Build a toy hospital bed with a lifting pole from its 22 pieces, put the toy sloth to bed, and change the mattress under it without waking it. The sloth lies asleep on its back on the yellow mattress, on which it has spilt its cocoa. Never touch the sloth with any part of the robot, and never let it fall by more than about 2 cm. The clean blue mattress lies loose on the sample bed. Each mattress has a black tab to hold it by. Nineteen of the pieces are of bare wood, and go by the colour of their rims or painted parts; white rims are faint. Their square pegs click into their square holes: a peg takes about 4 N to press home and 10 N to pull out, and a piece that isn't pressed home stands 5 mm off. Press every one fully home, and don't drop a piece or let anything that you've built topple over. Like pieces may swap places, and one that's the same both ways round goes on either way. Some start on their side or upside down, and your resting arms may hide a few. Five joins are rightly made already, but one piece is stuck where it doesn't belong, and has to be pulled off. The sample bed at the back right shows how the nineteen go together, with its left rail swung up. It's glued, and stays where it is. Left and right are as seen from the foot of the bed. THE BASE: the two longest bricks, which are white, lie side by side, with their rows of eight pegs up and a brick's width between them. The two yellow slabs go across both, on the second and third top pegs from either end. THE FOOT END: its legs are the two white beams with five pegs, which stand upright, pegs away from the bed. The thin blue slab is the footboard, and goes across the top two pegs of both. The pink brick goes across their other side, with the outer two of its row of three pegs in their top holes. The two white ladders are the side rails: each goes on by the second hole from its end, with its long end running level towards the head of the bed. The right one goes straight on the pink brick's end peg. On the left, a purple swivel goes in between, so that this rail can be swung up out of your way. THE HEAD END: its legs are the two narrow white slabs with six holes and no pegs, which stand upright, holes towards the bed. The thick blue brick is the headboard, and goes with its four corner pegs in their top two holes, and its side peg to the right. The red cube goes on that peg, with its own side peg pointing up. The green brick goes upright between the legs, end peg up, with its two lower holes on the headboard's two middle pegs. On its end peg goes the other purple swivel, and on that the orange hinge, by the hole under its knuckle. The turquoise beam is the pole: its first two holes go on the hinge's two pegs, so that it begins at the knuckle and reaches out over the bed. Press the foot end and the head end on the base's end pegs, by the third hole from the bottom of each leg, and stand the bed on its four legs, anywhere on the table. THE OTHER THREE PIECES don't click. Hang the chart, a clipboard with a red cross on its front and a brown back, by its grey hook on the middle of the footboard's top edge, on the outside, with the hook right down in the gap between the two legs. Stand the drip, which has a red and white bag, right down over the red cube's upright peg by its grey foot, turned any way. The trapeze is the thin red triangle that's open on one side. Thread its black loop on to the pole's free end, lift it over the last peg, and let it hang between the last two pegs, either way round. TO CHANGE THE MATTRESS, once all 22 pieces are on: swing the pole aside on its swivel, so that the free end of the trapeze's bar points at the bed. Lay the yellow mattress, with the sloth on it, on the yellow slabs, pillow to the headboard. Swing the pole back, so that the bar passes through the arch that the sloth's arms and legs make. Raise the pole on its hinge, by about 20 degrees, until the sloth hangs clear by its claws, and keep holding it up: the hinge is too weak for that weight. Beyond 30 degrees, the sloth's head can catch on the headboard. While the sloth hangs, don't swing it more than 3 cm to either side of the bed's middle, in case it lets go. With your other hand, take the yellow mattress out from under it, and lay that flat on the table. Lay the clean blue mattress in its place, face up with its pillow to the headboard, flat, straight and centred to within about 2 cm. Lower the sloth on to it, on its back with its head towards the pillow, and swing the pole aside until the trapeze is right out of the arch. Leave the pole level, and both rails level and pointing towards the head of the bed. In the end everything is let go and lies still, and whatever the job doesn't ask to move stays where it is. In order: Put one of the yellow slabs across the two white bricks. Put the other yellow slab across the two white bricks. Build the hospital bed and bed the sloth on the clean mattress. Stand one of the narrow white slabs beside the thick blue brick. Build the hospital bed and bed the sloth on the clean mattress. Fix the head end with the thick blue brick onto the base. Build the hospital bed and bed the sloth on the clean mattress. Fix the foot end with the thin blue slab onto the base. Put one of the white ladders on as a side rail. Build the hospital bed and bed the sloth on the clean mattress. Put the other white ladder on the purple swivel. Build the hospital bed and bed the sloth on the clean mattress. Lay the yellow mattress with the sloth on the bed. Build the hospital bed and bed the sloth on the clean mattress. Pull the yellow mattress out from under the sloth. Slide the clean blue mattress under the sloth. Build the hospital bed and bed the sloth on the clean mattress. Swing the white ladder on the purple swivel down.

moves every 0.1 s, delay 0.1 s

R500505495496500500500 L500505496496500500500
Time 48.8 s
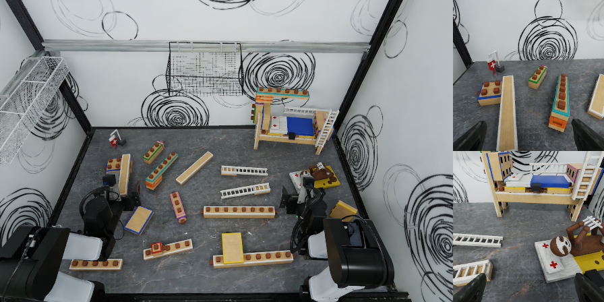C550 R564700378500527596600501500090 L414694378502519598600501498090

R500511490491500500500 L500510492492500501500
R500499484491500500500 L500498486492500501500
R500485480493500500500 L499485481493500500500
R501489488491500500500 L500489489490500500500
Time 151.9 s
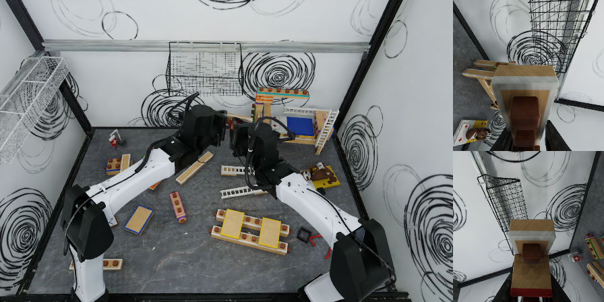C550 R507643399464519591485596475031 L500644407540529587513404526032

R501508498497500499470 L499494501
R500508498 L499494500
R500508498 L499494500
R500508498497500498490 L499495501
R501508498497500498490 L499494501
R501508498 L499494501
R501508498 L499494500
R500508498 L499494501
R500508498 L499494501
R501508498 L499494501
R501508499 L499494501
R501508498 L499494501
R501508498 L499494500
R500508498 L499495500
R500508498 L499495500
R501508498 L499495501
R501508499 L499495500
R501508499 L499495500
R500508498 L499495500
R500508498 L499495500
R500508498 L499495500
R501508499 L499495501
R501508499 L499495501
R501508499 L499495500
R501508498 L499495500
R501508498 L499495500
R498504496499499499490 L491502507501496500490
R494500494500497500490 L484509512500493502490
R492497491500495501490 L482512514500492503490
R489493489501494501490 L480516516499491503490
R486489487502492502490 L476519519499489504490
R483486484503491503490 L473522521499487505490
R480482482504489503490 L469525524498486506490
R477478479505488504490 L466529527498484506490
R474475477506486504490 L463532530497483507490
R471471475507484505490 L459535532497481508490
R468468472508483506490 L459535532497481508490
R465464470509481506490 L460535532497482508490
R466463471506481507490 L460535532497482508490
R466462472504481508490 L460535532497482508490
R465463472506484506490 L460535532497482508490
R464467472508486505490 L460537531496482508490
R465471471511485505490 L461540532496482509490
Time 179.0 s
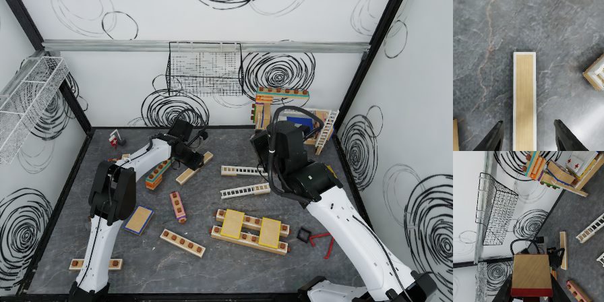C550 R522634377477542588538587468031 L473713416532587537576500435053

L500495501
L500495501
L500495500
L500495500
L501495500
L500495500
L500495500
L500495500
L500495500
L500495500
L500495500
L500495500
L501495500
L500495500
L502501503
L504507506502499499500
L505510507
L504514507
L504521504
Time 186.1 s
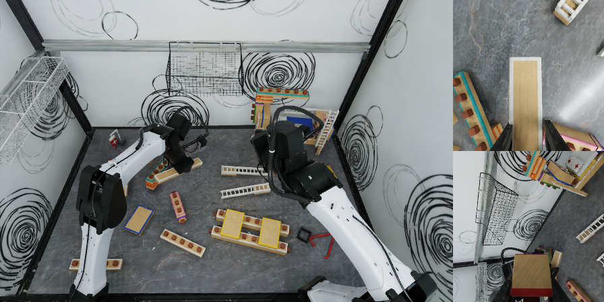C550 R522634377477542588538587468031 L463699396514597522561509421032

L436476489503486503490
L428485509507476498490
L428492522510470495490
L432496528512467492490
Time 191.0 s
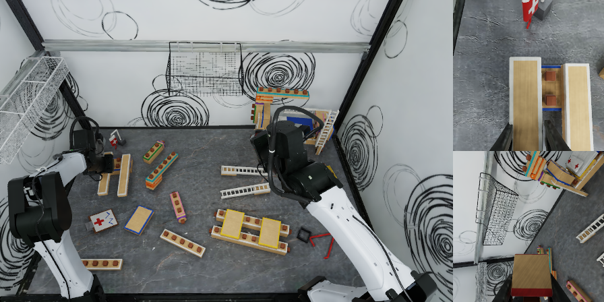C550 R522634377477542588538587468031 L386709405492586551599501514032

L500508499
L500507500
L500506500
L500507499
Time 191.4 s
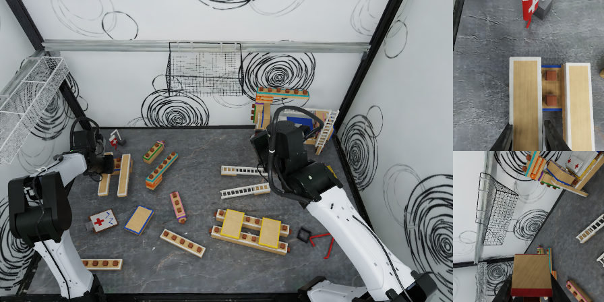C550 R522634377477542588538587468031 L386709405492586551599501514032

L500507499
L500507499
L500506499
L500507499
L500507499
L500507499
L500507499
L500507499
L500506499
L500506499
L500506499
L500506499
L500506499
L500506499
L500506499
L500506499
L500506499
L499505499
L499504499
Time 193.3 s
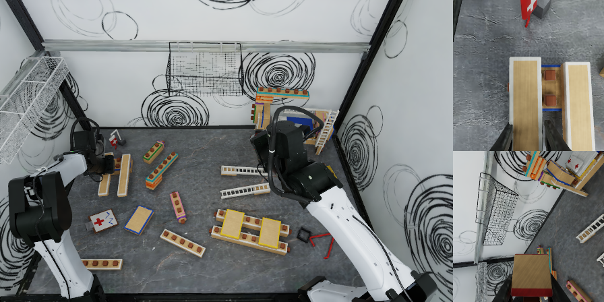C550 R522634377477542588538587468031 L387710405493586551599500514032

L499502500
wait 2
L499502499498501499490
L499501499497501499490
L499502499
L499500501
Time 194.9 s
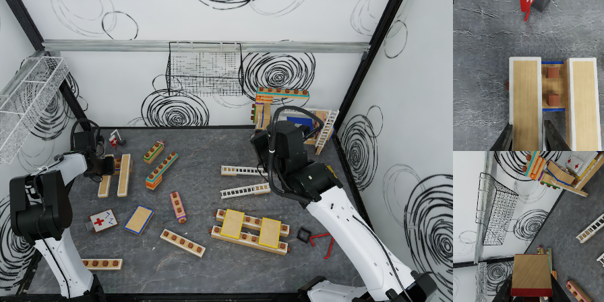C550 R522634377477542588538587468031 L386712404494587549599500513032

hold
hold
hold
hold
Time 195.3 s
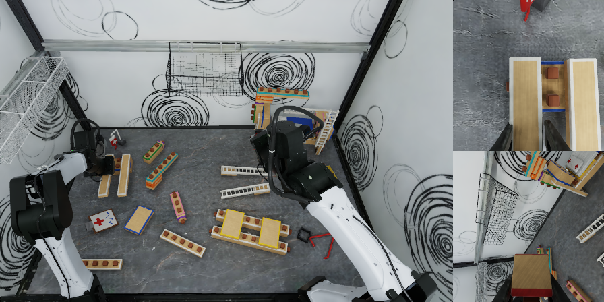C550 R522634377477542588538587468031 L386712405494587548599500513032

hold
L500499500
L500501501501500501490
L501503501
L501505500500500500490
L501507499
L500510497499499500490
L499510499499499501490
L498511500500499502490
L499511501501499501490
L500509503502500501490
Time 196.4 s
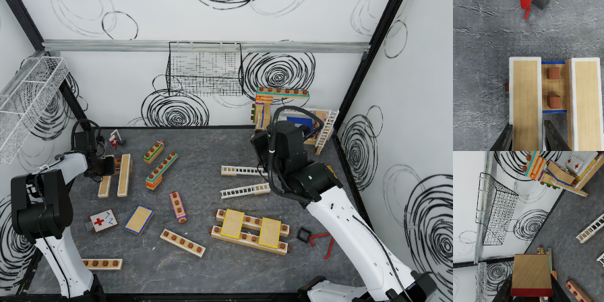C550 R522634377477542588538587468031 L386713405494588548599500513032

L501510501
L502512499501500499490
L501512497499500500490
L501513495
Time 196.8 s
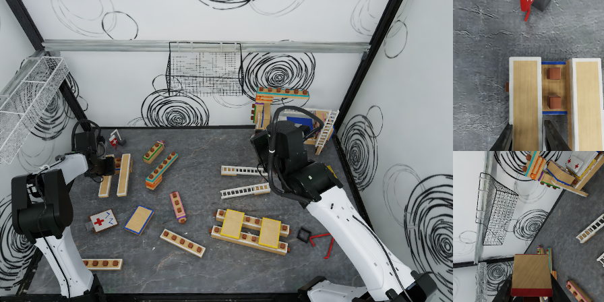C550 R522634377477542588538587468031 L386713405494587549599500513032

L500511496498499501490
L498511497
L499510499500499501490
L500508501
L501509499
L501510497499500500490
L500510497
L500510497
L500510497
L501510497
L500500500500500500490
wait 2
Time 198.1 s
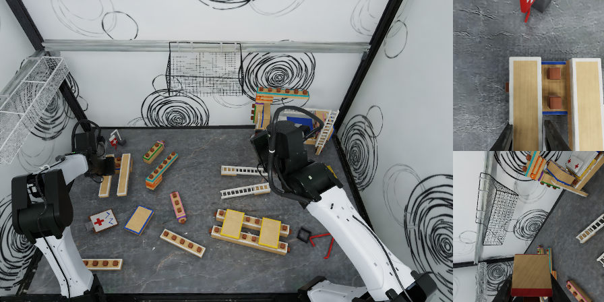C550 R522634377477542588538587468031 L386713406494586550599500513032

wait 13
L501507493497500500490
L503514487493500499490
L504521480490500498490
L505528474487500498490
L506534468484500497490
L507540462480500497490
L508547455477500496490
L510554448473500495490
L511560442470500495490
L512565435467500494490
L514570429464500493490
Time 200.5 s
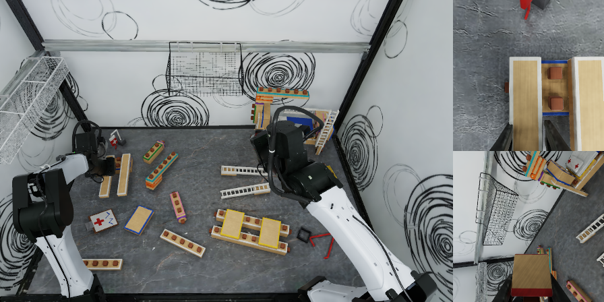C550 R522634377477542588538587468031 L386715405494587549599500513032

L515575423461501493490
L515575423461501494490
L515574423462501494490
L511554444472501496490
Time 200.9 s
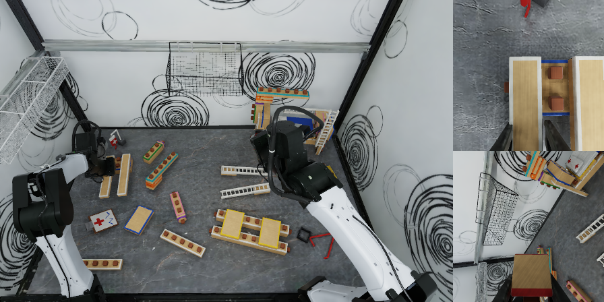C550 R522634377477542588538587468031 L386715405494588548599499513032

L507535464483501497490
L504516484493501499490
L500497504502501501490
L500498503
L500499502
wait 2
L500500501501501501531
L500500501501501501531
L500500501501500501527
L500499502
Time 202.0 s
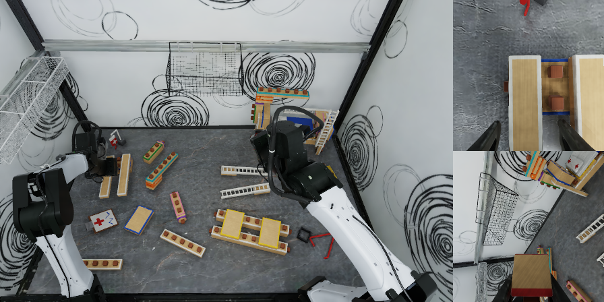C550 R522634377477542588538587468031 L386715405495588548599500512061

L500499502
L499499502
L499499502
L499499502
L499499502
L499499502
L499499502
L500499503
L500499502
L499499502
hold
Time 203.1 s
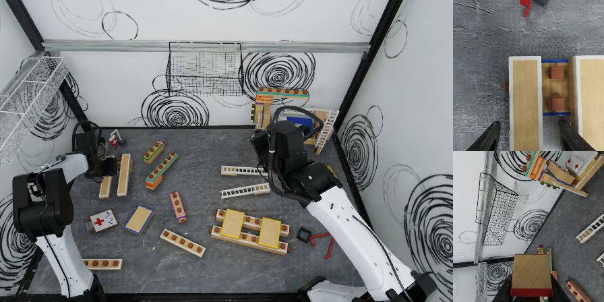C550 R522634377477542588538587468031 L386715405494588548599500512061

hold
L501496498500500500500
L501493495499500499500
L501486491
L502479488498500499500
L505469489499502500500
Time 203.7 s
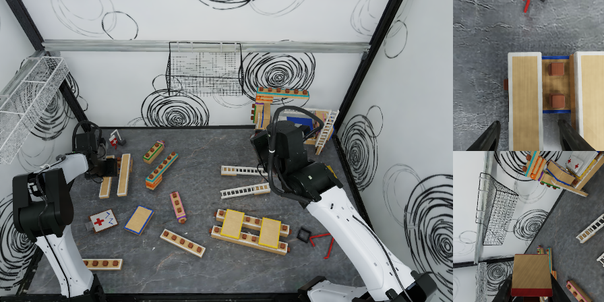C550 R522634377477542588538587468031 L386716404495589546599500512061

L507458491500504500500
L515456506501510501500
L522458520501516501500
L534466529500521500500
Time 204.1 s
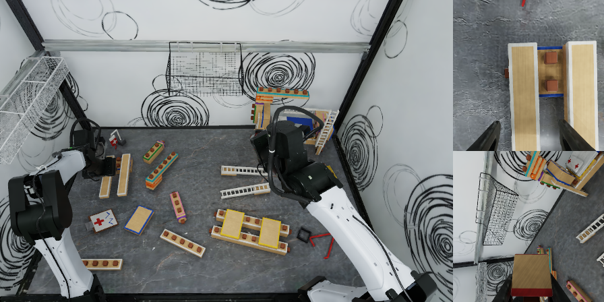C550 R522634377477542588538587468031 L387709402496590543600501509061

L544481530496525499500
L552497527492527499500
L555503525491529499500
L556501523493528499491
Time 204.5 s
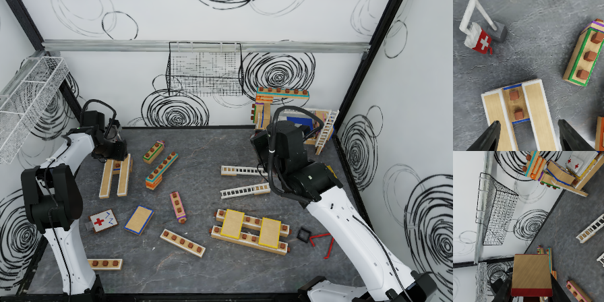C550 R522634377477542588538587468031 L399702416504590543599502486061

L555499522496527499491
L549500517498523499494
L544504514498519499500
L531510508498513498500
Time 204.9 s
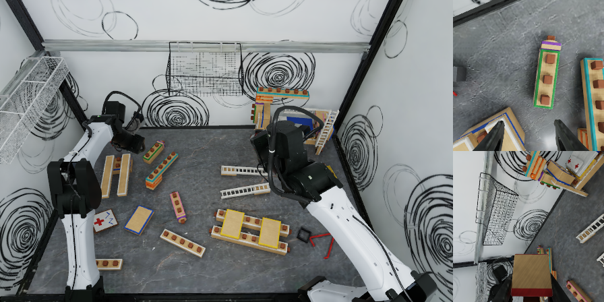C550 R522634377477542588538587468031 L415703426514591539592503462053

L519515505498508498500
L510511500498504498500
L506503500499502498500
L504498500
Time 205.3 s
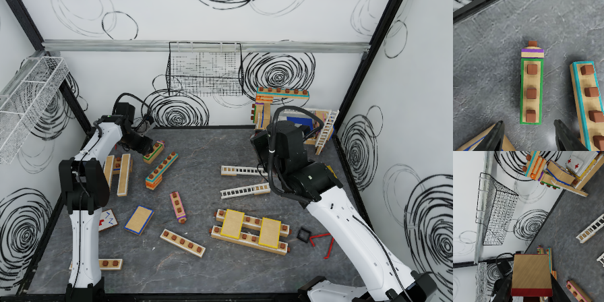C550 R522634377477542588538587468031 L420708427517592536589502455053

L504497501
L504497501
L504497501
L504497501
L504497500
L504497500
L503497500
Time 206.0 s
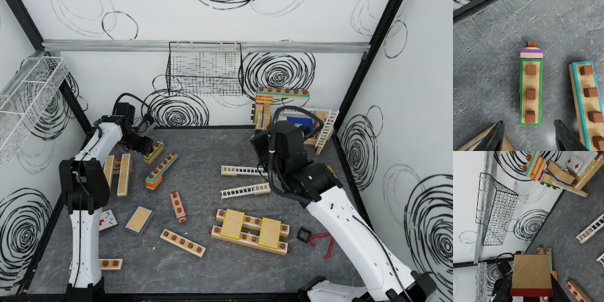C550 R522634377477542588538587468031 L420708427517592536589501455053

L503497500
L502498500
L502498500
L502498500
L502498500
L502498500
L502498500
L502498500
L502498500
L502498500
L502498500
L501498500
hold
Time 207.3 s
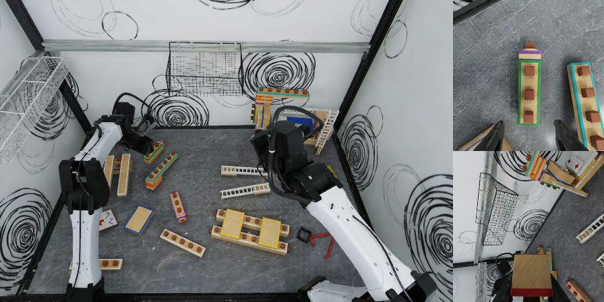C550 R522634377477542588538587468031 L421707427518591536589500454053

hold
L502506503502501500500
L504512507503501500500
L505517507
L506520504
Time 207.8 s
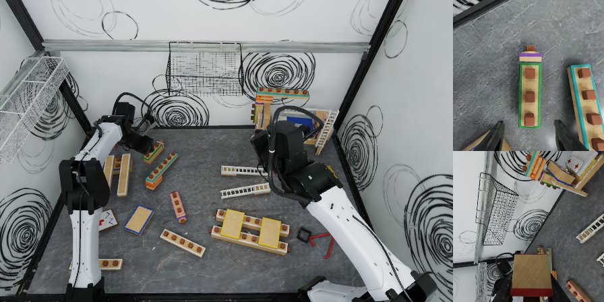C550 R522634377477542588538587468031 L421707428519591538589501454053

L506522503
L505522502
L504520503499501500500
L503517502
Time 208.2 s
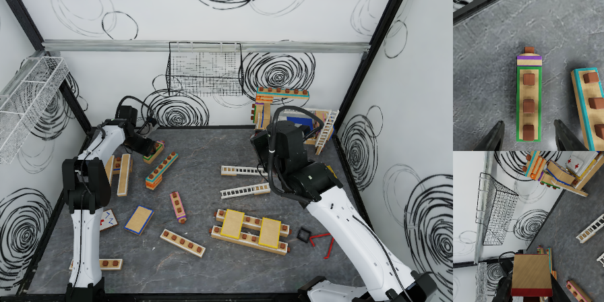C550 R522634377477542588538587468031 L422712429519591538588501453053

L503515501
L503510502
L504506503
L504508503
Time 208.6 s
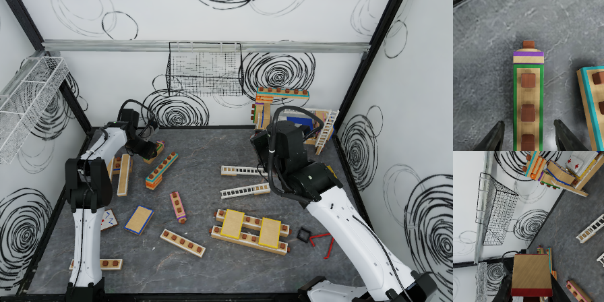C550 R522634377477542588538587468031 L422716429519591536588500453053

L504511501
L503511499
L503511498
L503509498
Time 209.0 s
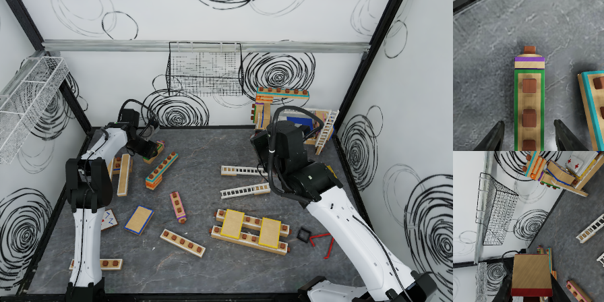C550 R522634377477542588538587468031 L423716430519591538588501453053

L503509498
L503509497
L503509498
L502509498
L503509497
L503508497
L502508497
L503508497
L503507498
L502507497
L503507498
L503507497
L502507497
L503507497
L502507497
L503508497
L503507497
L502507497
L502507497
L503507497
L502507497
L502507497
L502507497
L502508497
L503507497
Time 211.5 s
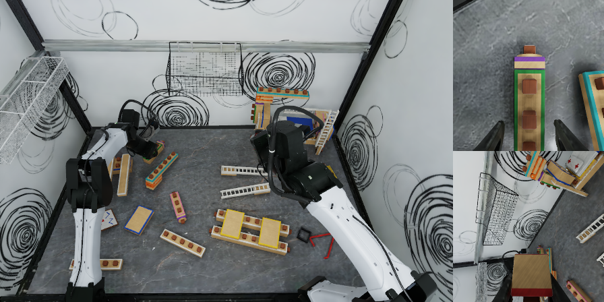C550 R522634377477542588538587468031 L423717430519591538588501453053

L502506498
L502504499
L502504499
L502504499
L502504499
L502504499
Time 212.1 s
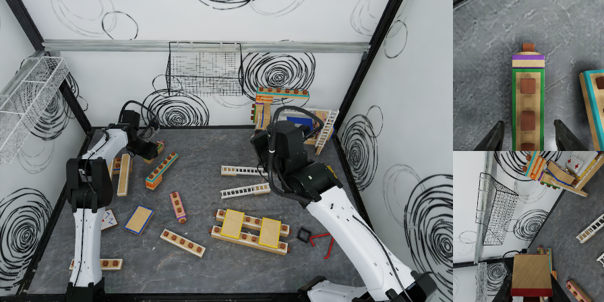C550 R522634377477542588538587468031 L423718430519591537588501453053

L501503499
hold
hold
hold
L500502499499499500460
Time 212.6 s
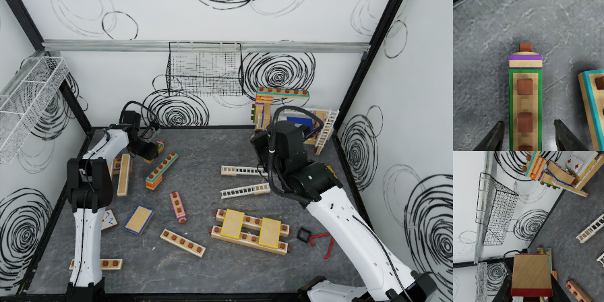C550 R522634377477542588538587468031 L423718430519591537588501453053

L500501499499499500460
L500501500499499500466
L500501499499500500470
L500501499499500500470
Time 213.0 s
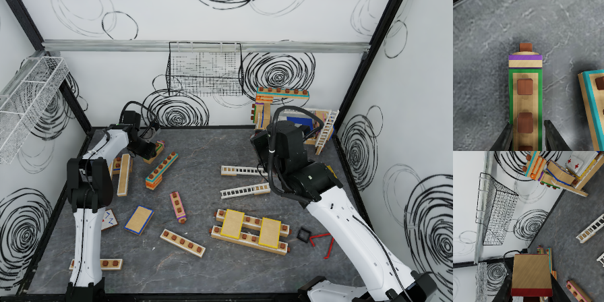C550 R522634377477542588538587468031 L423718430519591537588501453032

L500501499499500500470
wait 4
L500497497498499500490
L499494495497499500490
L499486494496500500490
L499479493496500500490
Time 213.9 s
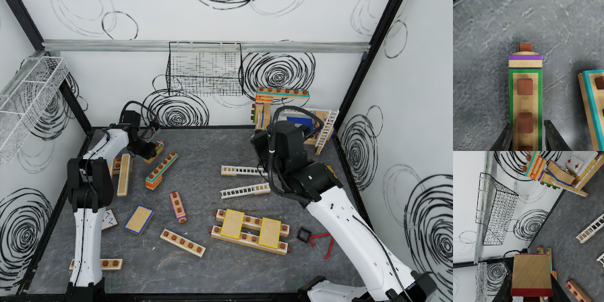C550 R522634377477542588538587468031 L423718430519591536588500452032

L498470495498498500490
L497462497
L488457497501491500490
L479453497502485501490
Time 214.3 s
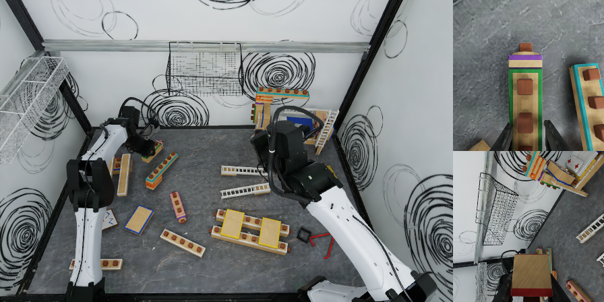C550 R522634377477542588538587468031 L423713428519593532588498453032

L466451495503478501490
L457443495505474501490
L444434496509468501490
L436429496513465502490
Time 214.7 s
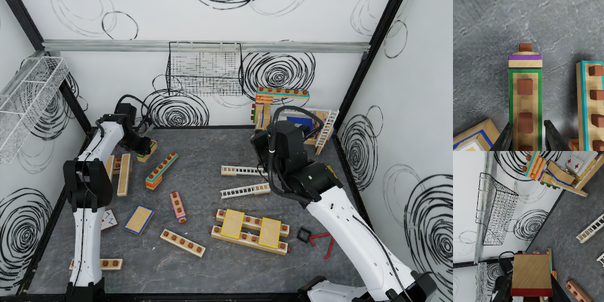C550 R522634377477542588538587468031 L417709426514594530595496468032

L437443491513465502490
L441462486512467502490
L453483485510473502490
L462494486509478502490
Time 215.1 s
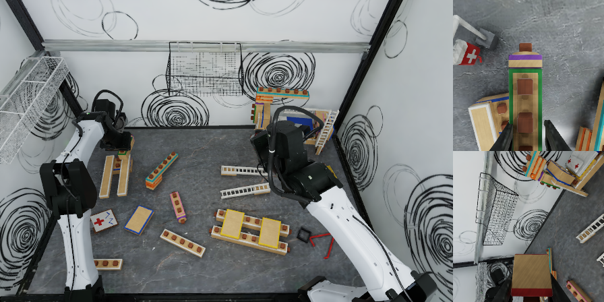C550 R522634377477542588538587468031 L401701420502594535600498498032

L475495494509485502490
L483491501510491503490
L486487504508494503490
L486486504507495504490
